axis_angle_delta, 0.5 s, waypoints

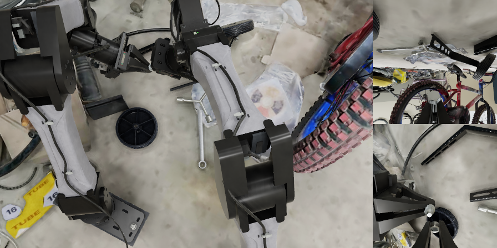R 355 221 157, -2 54 -84, 32 -80 -52, 12. L 349 258 122, 23 -80 -55, 96 29 -2, 7. Camera 90 17 851, 23 11 -97, 45 -89 0

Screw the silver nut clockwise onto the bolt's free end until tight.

right position: 0.2 0.3 0.7; rotation: 0.78 -0.59 0.21 1.7; gripper: 0.0
left position: 0.0 0.0 -0.1; rotation: -0.09 -0.61 0.79 0.5; gripper: 0.0
